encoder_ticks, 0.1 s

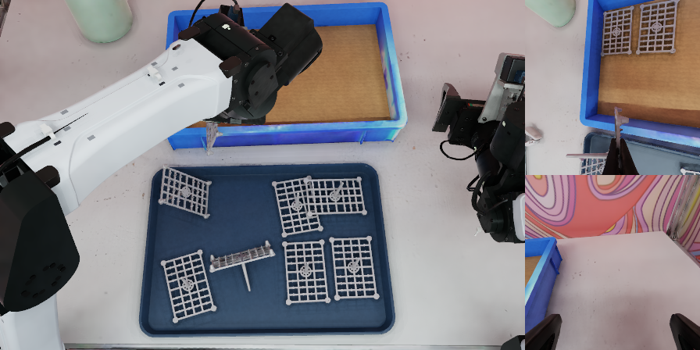R joints 2 98 26 54 8 4, 418 -313 103, 95 -11 -30, -12 -99 -2, 96. L joints -42 115 101 -65 -35 -39, 377 92 150, 49 33 -81, 8 -94 -34, 3. Camera -2 1 725, 41 3 -91, 1 -100 -3
2076,3162,2341,2664,2139,2089,96,1568,3360,3193,1306,1644,1600,3

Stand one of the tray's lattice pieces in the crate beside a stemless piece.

2076,3162,2341,2664,2139,2089,96,1608,3432,3272,1284,1583,1693,0
